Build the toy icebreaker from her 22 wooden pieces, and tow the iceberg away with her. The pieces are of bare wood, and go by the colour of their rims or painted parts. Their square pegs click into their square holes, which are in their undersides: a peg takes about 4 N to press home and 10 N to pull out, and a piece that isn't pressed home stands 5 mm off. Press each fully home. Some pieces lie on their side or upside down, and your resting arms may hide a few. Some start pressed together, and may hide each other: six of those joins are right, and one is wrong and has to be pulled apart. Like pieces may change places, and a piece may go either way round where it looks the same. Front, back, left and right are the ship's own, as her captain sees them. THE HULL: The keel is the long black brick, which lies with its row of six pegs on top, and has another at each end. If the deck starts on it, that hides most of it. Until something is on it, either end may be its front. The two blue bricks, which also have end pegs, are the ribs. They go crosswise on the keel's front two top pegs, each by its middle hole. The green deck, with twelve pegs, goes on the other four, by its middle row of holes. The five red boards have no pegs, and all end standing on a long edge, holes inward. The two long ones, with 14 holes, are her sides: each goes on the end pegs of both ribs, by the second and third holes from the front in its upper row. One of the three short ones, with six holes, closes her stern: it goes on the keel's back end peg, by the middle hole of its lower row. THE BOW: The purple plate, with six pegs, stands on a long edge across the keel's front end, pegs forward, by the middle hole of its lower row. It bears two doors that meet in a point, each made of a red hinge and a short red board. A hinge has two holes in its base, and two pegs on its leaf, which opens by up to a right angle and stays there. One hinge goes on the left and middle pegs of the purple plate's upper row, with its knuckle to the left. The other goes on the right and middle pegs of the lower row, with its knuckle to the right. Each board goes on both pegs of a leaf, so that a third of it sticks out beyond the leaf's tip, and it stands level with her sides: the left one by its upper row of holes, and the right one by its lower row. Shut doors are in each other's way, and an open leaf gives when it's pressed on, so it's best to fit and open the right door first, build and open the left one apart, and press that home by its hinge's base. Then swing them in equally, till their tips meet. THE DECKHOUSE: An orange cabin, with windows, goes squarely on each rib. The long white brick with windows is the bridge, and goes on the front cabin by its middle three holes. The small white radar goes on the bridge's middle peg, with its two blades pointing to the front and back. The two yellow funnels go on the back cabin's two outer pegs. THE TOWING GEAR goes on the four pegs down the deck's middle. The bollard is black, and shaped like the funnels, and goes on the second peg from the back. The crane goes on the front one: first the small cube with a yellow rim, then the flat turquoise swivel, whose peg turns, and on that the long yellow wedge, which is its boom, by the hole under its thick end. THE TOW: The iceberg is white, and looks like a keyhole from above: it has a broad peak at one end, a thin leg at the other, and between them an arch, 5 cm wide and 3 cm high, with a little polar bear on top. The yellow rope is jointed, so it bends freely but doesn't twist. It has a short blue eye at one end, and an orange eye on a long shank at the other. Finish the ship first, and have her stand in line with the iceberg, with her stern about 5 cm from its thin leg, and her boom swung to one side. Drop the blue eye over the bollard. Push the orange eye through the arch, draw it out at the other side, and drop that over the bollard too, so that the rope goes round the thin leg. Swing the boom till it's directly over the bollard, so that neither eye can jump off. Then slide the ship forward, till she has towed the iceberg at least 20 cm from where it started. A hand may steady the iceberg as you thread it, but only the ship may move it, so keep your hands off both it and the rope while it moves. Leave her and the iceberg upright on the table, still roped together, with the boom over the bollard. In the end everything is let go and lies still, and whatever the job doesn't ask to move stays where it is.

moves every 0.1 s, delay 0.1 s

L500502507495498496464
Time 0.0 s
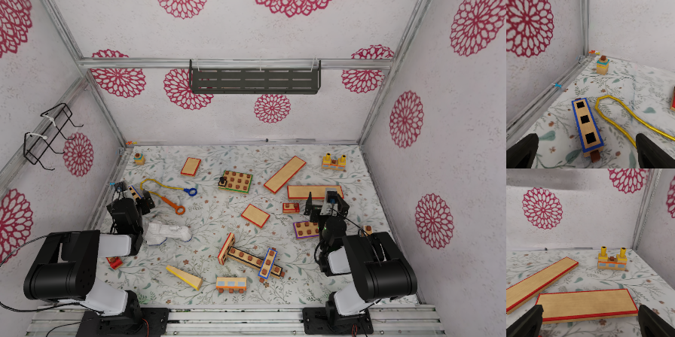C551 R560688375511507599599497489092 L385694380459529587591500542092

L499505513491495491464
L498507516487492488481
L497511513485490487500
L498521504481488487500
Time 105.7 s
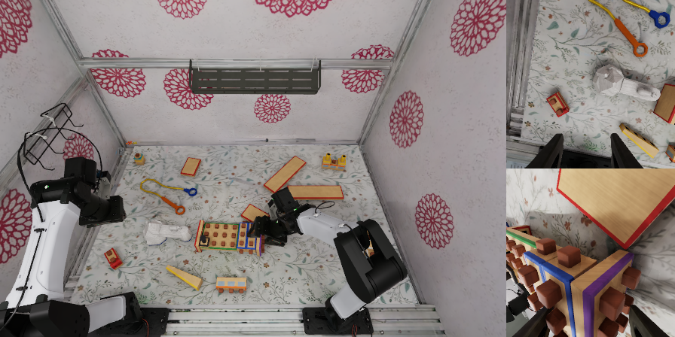C551 R501711344439579504579561495073 L396668342495595530598499521045

R502502499499500499486
R502502499499500499493
R502502499499500499493
R502502499499500499493
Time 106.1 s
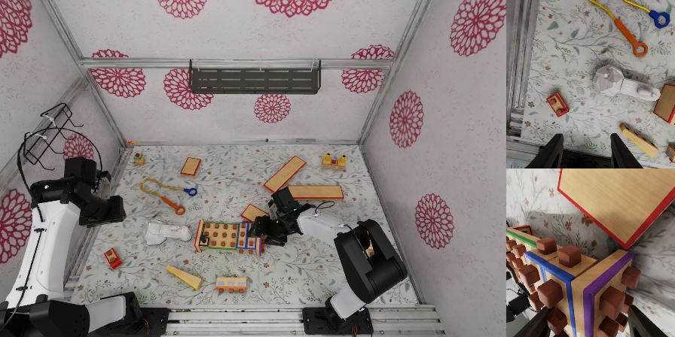C551 R501711344439579504579561495072 L396668342495595530598499521045

R502502499
R502502499
R502502500
R502502499
R502502499
R502502499
R502502499
R502502499
R502502499
R502502499
R502502499
R502502500
R502502499499500499514
R502502499499500499511
R501501499500500500507
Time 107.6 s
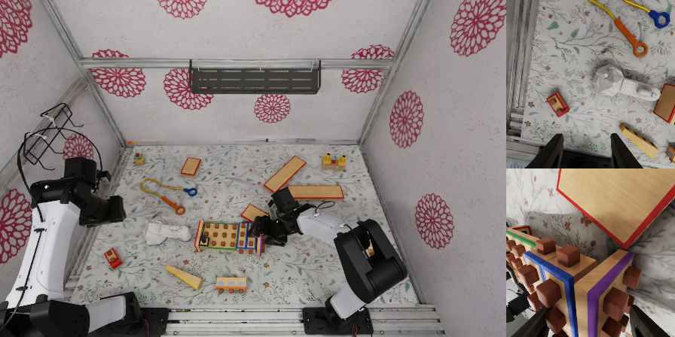C551 R501711344440580503579561494079 L396668342495595530598499521045

hold
R500498501
R500497501
R499497502
R499497501
R499497501
R499497501
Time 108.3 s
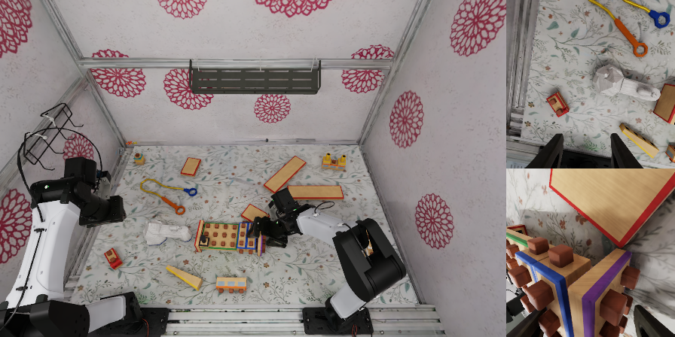C551 R501712343440580503580560494083 L396668342495595530598499521045

R499497501
R499497501
R499497501
R499498500
R499498500
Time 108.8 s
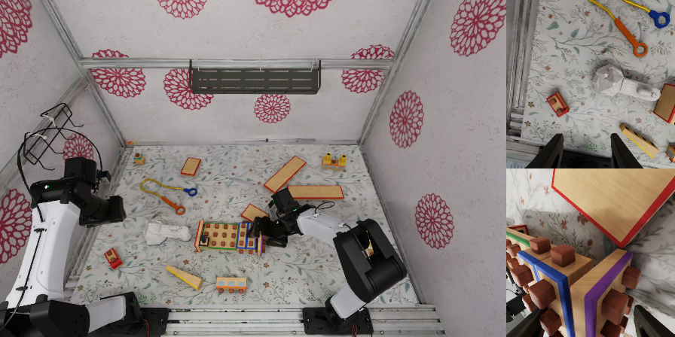C551 R501712344440580503580560494083 L396668342495595530598499521045

hold
hold
hold
R505493501 L512504508498502499482
R510487501 L523508517497504497482
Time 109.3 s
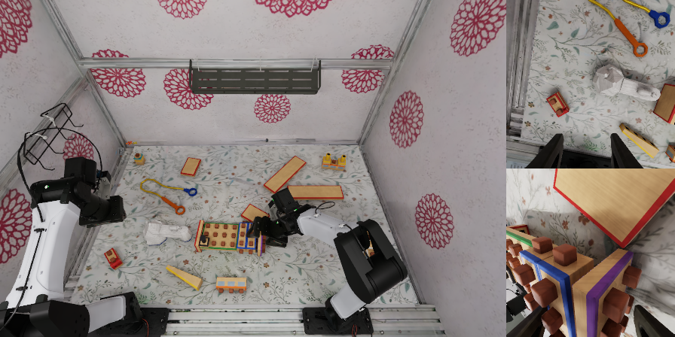C551 R501711344439580503579561495083 L396668342495595530598499522038

R512484500 L528510521496504497490
R513481500 L531509523497503496500
R512479500 L533507524499502497500
R511480499 L532505522499501497500
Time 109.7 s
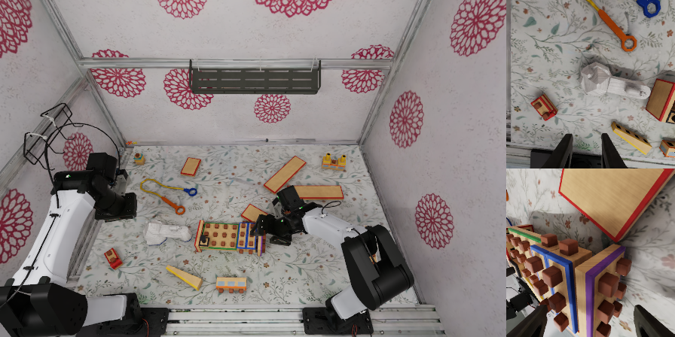C551 R505706344439579505579561495083 L406673348500597523599497514028

R513484494502495501500 L534507521499501497500
R515489488505490502500 L536509520498501497500
R515492485506487502500 L536509518498501497500
R515496482507485502500 L538510515497501497500
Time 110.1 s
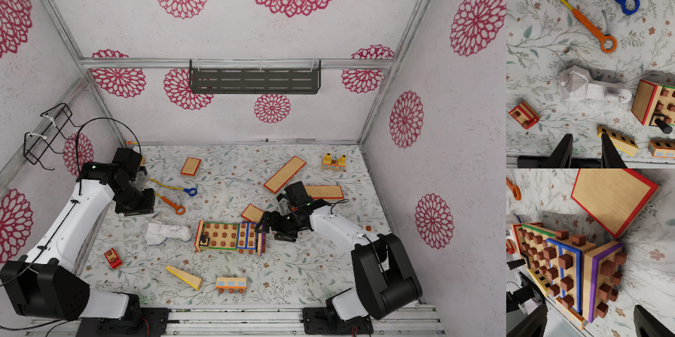C551 R509701344437578507578563502083 L416677352502598519599496510028

R513499481507484502500 L539511513497501498500
R512500481507484502500 L540511511497501498500
R510500483508484503460 L542513509497501498500
R509501484509484504460 L542514507497500498500
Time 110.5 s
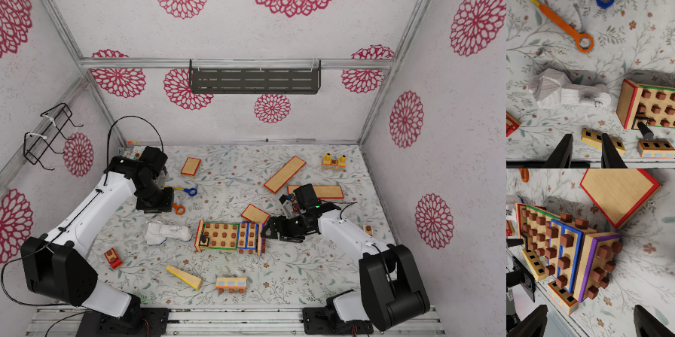C551 R513700340435576505575563520065 L430682356504599514600495505028

R508501485509485504462 L542513505497501499500
R507501486509485504482 L543514503497501499500
R506500487510485504491 L543515500497501499500
R506500487510485504500 L541515498497500500500
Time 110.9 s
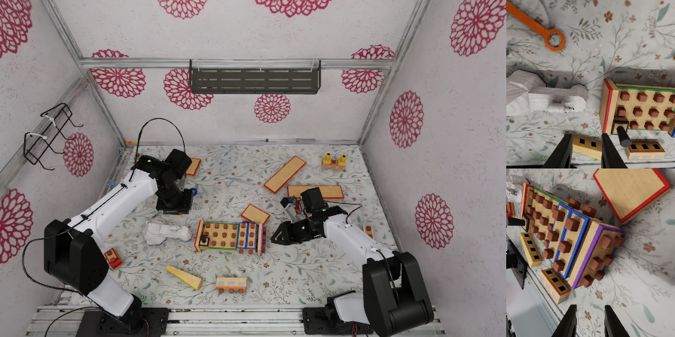C551 R516700338432573505569562538027 L443687356504599510600495501028

R504501489510485505500 L541516496496500500500
R503502491510485505500 L542516494496500500500
R502503492510485505500 L540517492496500500500
R501504492510486505500 L540518489496500501500
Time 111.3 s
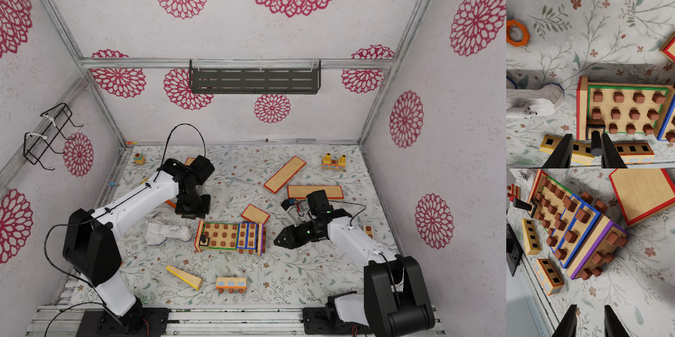C551 R518700336429570505561558554027 L456693354504600506600497498028

R501505493510486505500 L539519487497501501500
R501505494510487505500 L538519486497501501500
R501505496512486506500 L533525486497500501500
R501506496514485507500 L529530488497499501500
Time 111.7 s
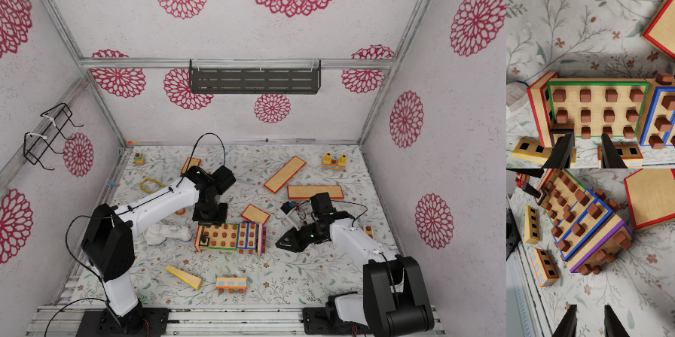C551 R519701336426567505551552568027 L468699349503600503600498494028

R500506496511487506500 L521527492
R499506498513487506500 L511519494
R497506500515486507500 L503512495498498501500
R496510503517485508500 L500507496
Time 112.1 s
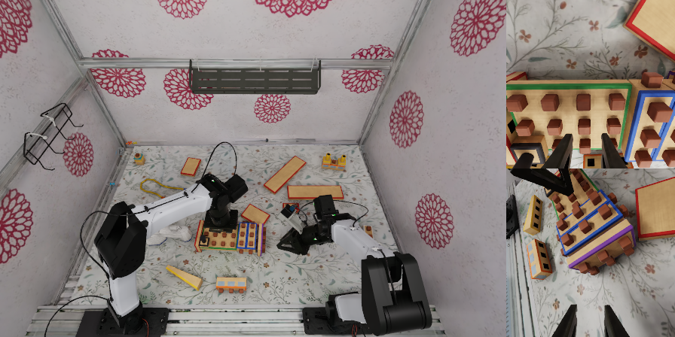C551 R519703336422563506540542582027 L474704348503600503600497494028

R495511506518484508500 L499507495497499502500
R494511508520484508500 L498507494497499502500
R494510508522485508500 L498507494497500502500
R491512510522485509500 L498507495497500502500
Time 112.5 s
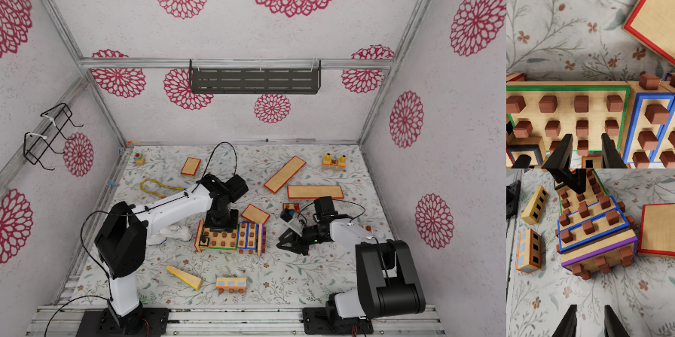C551 R518706339418557507525525594027 L474704348503600503600497495028

R489514511521486508500 L498506496498500502500
R490511509515489507500 L498504497
R490510507513492506500 L498501497
R490508505509493506500 L499499498
